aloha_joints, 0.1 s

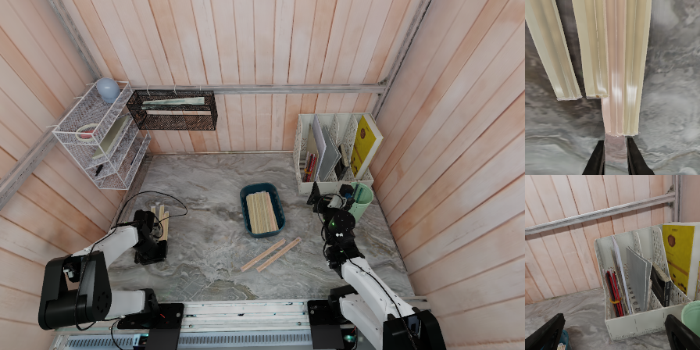R joints 11 52 17 38 16 12, 333 -286 259, 100 -8 4, -7 -97 -21, 91. L joints 8 78 34 -46 0 -3, 182 330 18, 0 0 -100, 19 -98 0, 20. Camera -122 -53 885, 63 -1 -77, -2 -100 0
[0.139, 1.355, 0.595, -0.801, 0.001, -0.051, 0.22, 0.191, 0.909, 0.300, 0.663, 0.276, 0.204, 1.00]

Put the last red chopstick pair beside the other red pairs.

[0.139, 1.387, 0.613, -0.793, 0.001, -0.046, 0.23, 0.191, 0.909, 0.300, 0.663, 0.276, 0.204, 1.00]
